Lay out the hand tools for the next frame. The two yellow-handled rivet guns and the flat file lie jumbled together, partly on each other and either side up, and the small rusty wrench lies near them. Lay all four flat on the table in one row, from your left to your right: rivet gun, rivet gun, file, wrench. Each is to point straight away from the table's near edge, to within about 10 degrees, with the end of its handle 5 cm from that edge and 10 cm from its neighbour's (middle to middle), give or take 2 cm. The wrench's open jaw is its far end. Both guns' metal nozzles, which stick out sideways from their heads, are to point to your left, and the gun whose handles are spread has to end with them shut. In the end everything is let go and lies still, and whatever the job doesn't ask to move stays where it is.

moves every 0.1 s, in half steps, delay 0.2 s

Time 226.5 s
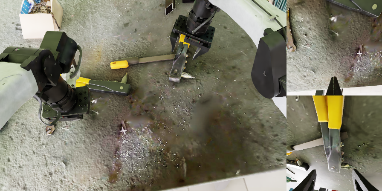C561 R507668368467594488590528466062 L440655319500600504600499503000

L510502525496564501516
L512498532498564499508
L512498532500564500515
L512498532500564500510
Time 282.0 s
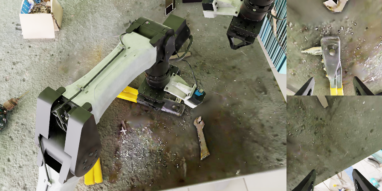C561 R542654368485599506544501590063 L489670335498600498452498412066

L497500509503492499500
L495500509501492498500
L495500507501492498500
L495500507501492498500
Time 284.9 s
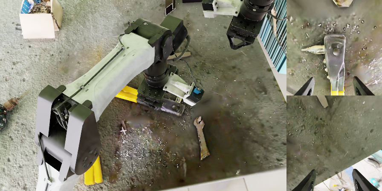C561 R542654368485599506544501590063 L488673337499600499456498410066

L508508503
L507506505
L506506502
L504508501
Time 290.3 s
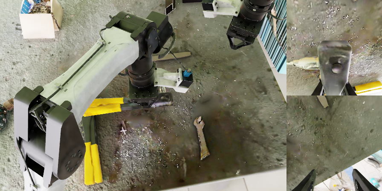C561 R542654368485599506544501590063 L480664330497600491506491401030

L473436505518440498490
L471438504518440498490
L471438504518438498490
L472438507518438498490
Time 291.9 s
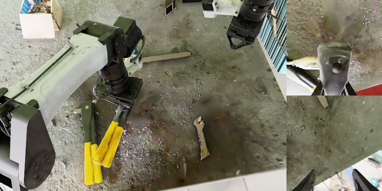C561 R542654368485599506544501590063 L466665329499600492594498466030

L471486504515438501490
L477508505515450501490
L484516509517464500490
L492512516520476498490
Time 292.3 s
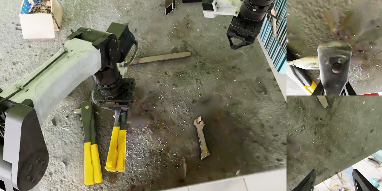C561 R542654368485599506544501590063 L462669328499600491600501494030

L497502520520484498490
L498492525518488498490
L498490523517492500490
L496490518513494500490
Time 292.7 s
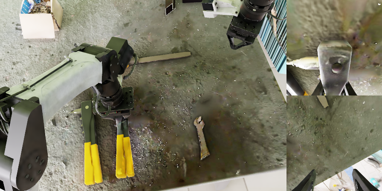C561 R542654368485599506544501590063 L461678326499600493600501506030

L495492513510496501490
L494492511508498501490
L494496511508498501490
L493500508508498503490
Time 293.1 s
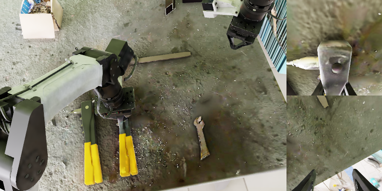C561 R542654368485599506544501590063 L461680328501600496600500509030

L492502506506500502490
L492500504
L491498501
L491498501
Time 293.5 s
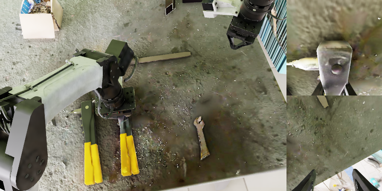C561 R542654368485599506544501590063 L461681329501600498600499509030

L491498501
L491498501
L491498501
L493498502
L493498502
L493498502
L493498502
L493498502
L498482499
L503464497
L501466496503500503514
L501466498503500503510
L498466499503498503509
L501466503
L502466507506498502500
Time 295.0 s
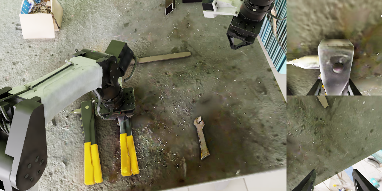C561 R542654368485599506544501590063 L461681328501600497600500509040

L503466510508500501500
L503460510508500501514
L503454510508500501514
L503422510508500501518
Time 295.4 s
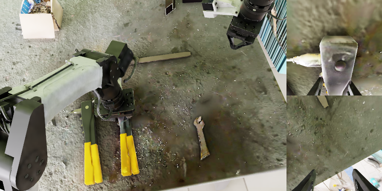C561 R542654368485599506544501590063 L460681327500600496600500510043

L504390512508500501511
L506354519511504498506
L503334516511508498500
L500368519514524496500
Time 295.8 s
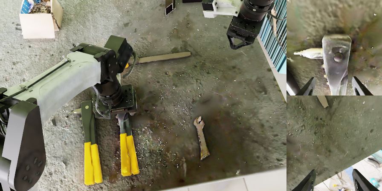C561 R542654368485599506544501590063 L461674329500600496600500510063

L500408519515538495500
L496452524515548495500
L498472535517554493500
L506476549523556489500
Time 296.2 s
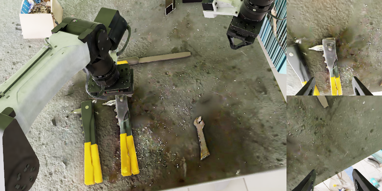C561 R542654368485599506544501590063 L462658333503600503600497500064

L513478560526558486500
L518482564529560485500
L519488566529560485500
L520494569529560485495
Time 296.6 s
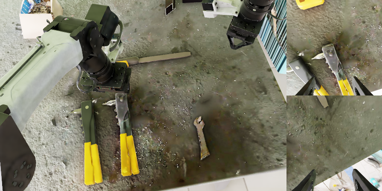C561 R542654368485599506544501590063 L461658338509599508597493476064

L520496569529560485495
L520496569529560485495
L522492569529560483500
L522490569529562483500
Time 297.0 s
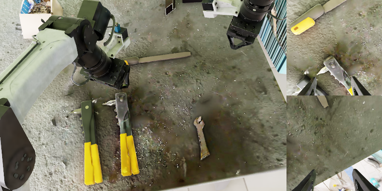C561 R542654368485599506544501590063 L462660345518598512587490452059

L523490567529562483500
L524490564529562483500
L523490561529560483500
L524490559529560483500
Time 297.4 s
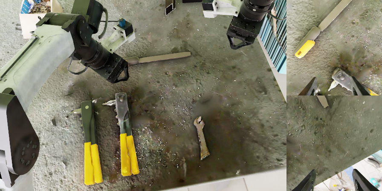C561 R542654368485599506544501590063 L462662353529594515571489430058

L524492559529560483500
L522492557529562483500
L522494550528562482500
L521498542523560483500
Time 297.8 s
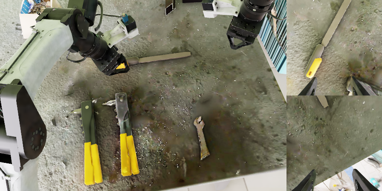C561 R542654368485599506544501590063 L464663363540590517550494414058

L520500535521556484500
L518500521515546486500
L516504503510534491500
L515506493505524491500
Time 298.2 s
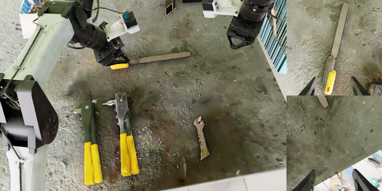C561 R542654368485599506544501590063 L465665372549585516527503404058

L515506495505518493500
L513510498505514493500
L512516502502512494500
L509516503503510492500
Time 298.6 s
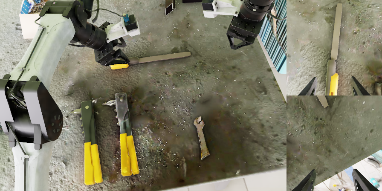C561 R542654368485599506544501590063 L465667372552584513517505402058

L509514505505510493500
L509502503505508493500
L509498503504506495500
L510498501504506495500
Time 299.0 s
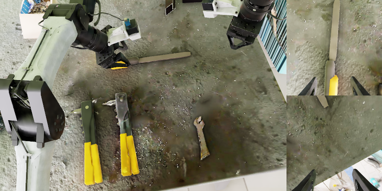C561 R542654368485599506544501590063 L465670372553584511514504401058

L510498501502504494500
L510498501502504494500
L510498501502504494500
L510498501502504494500
L510498501502504494500
L510498501502504494500
L510498501502504494500
L508498501502504494500
L506500502
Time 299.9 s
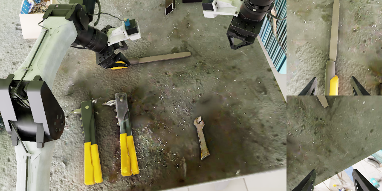C561 R542654368485599506544501590063 L466670372554583511513505401058

L504500501
hold
hold
hold
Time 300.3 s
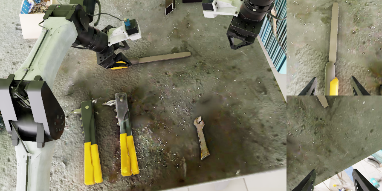C561 R542654368485599506544501590063 L466670372556582511512505401058

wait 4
L501496503
L501496503
L501496503
hold
hold
L501504503
L501510504
L502512505
L502514505499502502500
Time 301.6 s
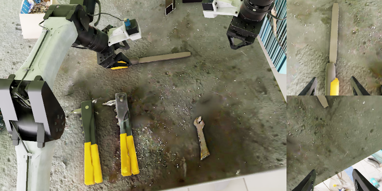C561 R542654368485599506544501590063 L467670372556582511512505401058

L502514507
L502512505
L501516496
L501518492
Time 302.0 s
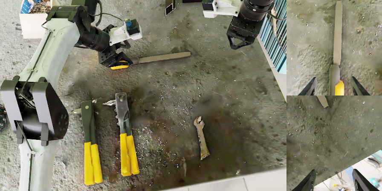C561 R542654368485599506544501590063 L467672375556582512511507401058

L503516492497502501500
L505518493
L505524493
L504520495
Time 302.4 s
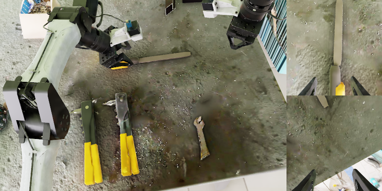C561 R542654368485599506544501590063 L467674375556582512511507401058

L505518498
L506522496
L505526493
L503530491
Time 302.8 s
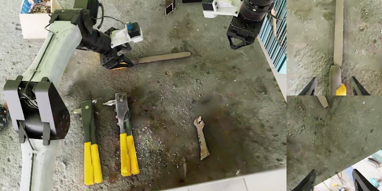C561 R542654368485599506544501590063 L467675375556582512511507401058

L504532489
L503528491
L503526491
L503520492
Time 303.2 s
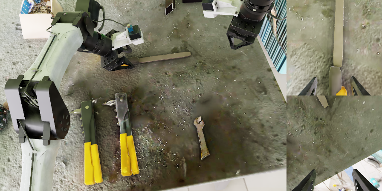C561 R542654368485599506544501590063 L467679375556582511511506401058

L503520491
L501524490
L500500500500500500500
L500500500
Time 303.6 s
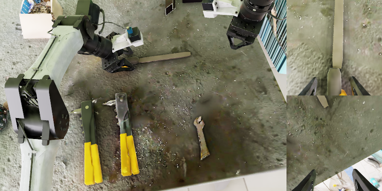C561 R542654368485599506544501590063 L467680375559580512511506401058

hold
hold
L499504496
L499504496
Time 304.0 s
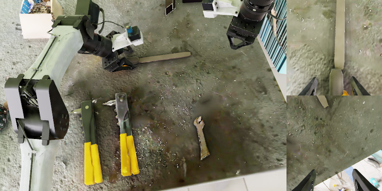C561 R542654368485599506544501590063 L468680376559580513511508401058

L499504496497500501460
L499504496499500502460
L499504497499500502462
L499502497499500502474
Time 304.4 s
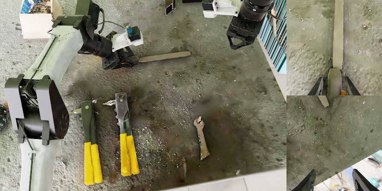C561 R542654368485599506544501590063 L468680376559580512511507401032

L499502497499500502474
L499502497499500502474
L499496496
L498490495
L495478490
L495464485
L493442476
L492420469
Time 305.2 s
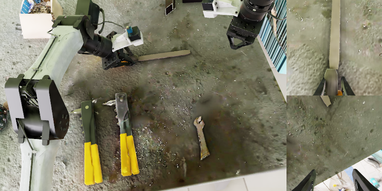C561 R542654368485599506544501590063 L468680375559580512511507401026

L493422478
L497426490508500501490
L498438499509500499490
L498448499508500501490
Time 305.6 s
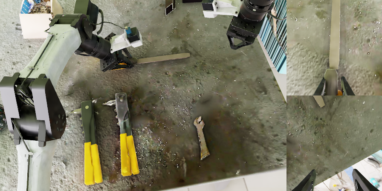C561 R542654368485599506544501590063 L467677372559580509510503401026

L499450502509500499490
L499450502509500499490
L499450502509500499490
L499450502509500499490
L499450502509500499490
L501452504509500499490
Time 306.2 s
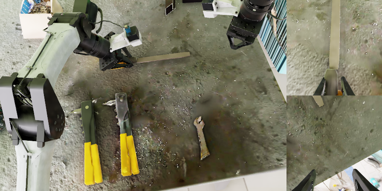C561 R542654368485599506544501590063 L467676371559580508510503401027

L501462504508500501490
L499480502
L500496500
hold
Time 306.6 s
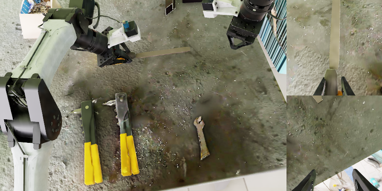C561 R542654368485599506544501590063 L467670372559580511510507401027

hold
L497476490
L494450481
L499430455500484500490
L506420436501470498490
L515436435501454498490
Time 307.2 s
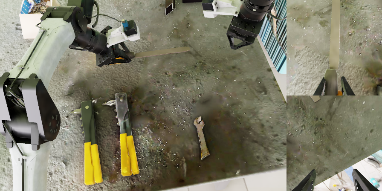C561 R542654368485599506544501590063 L467667370559580511511506401027

L528452463508446496490
L537482479510442497490
L535504479505440498490
L528506482505436498490
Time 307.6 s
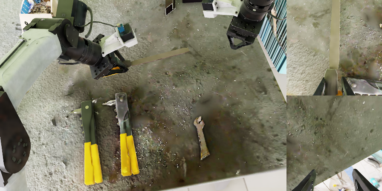C561 R542654368485599506544501590063 L467657354555581518528502404027

L526498486508434496490
L526488488510432495490
L526486488510432495490
L524488487510432495490
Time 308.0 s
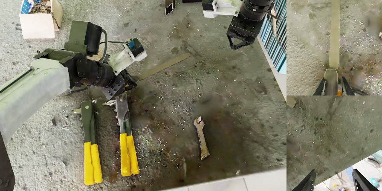C561 R542654368485599506544501590063 L472661343547583529552500415027

L522490485510430495490
L519494481508430494490
L518494479508428494490
L516492478508428494490
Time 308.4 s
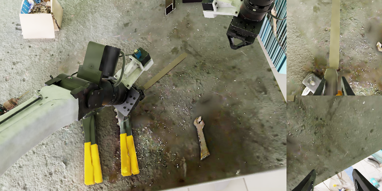C561 R542654368485599506544501590063 L477661334537584540573501432027

L515492476510426495490
L514494473510426497490
L510496472508426496490
L504500465507426498490
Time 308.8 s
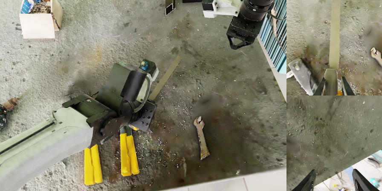C561 R542654368485599506544501590063 L482661325524584548589501454027

L501504462507424498490
L501516460506424500490
L503528461506424500490
L499550478508436501490
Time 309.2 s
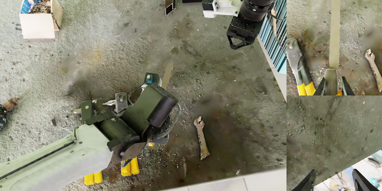C561 R542654368485599506544501590063 L486662316511585552598500480027

L493564491508448503490
L487566502509460503490
L488560504511468506490
L490550503511476506490
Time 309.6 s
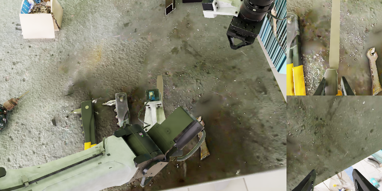C561 R542654368485599506544501590063 L488668309499585552600499504027

L493544508511484506490
L492538512511488506490
L491536514511490506490
L492536512510492508490
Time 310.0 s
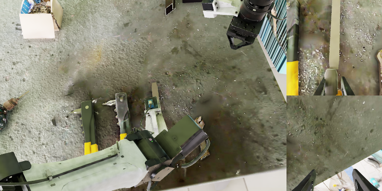C561 R542654368485599506544501590063 L488674308495585552599498513026

L490536511510492508490
L490536511509492510490
L488536511509492510490
L488532509507494509490
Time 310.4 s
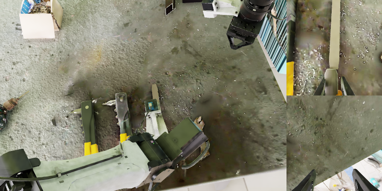C561 R542654368485599506544501590063 L488677308495585552599497514026

L487528506507494509490
L486526504505494510490
L486526504505494510490
L487526502505494510490
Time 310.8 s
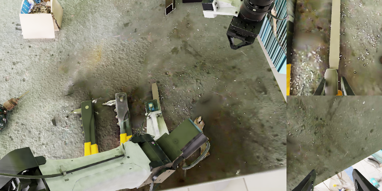C561 R542654368485599506544501590063 L489678309495584554599496514026

L486526504505494510490
L485526501505496510490
L485524501504496512490
L485524501504496512490
L485524501502496511490
L485524501502496511490
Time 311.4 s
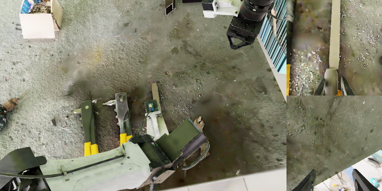C561 R542654368485599506544501590063 L489678310496584554599496515026

L485524501502496511490
L485524501502496511490
L485524501502496511490
L487522500503496510490
L490516499502496507490
L492514497
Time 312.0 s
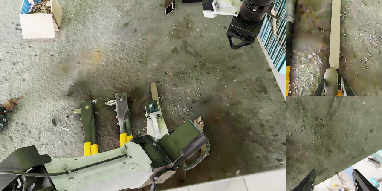C561 R542654368485599506544501590063 L488679310493583556599498515026

L492514497
L492514497
L493512495
L493514495
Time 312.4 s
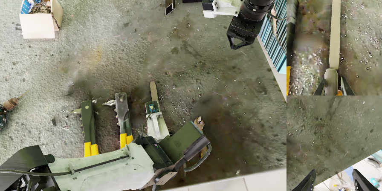C561 R542654368485599506544501590063 L488680310492582557599498516026

L493512495
L493512495
L496496494
L500480494
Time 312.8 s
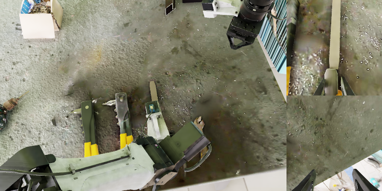C561 R542654368485599506544501590063 L488680311492581558599498516026

L500482494495500502514
L503482497497500501510
L508482501499500497509
L511482504
L511482504
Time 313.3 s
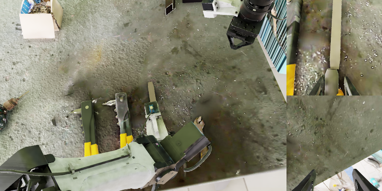C561 R542654368485599506544501590063 L487680309489583555599502517037

L511484504
L511478504502500494514
L511472504502500494514
L513450498502500494523
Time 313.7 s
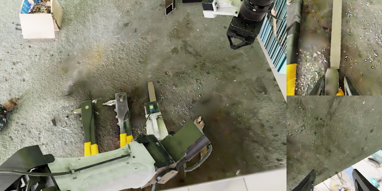C561 R542654368485599506544501590063 L487679309488583555599503517039

L515426495502500494515
L517392487503500492508
L517368483505500491500
L499366474505500493500
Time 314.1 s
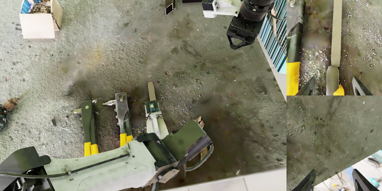C561 R542654368485599506544501590063 L487676309488583554599504517064

L475374468
L461414471
L462446480
L470470489
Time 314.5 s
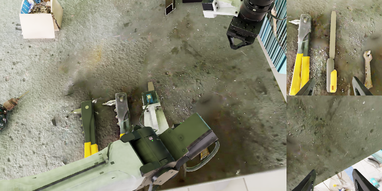C561 R542654368485599506544501590063 L488658305492583556599499516064

L473478493
L473480493
L475478493
L478478496
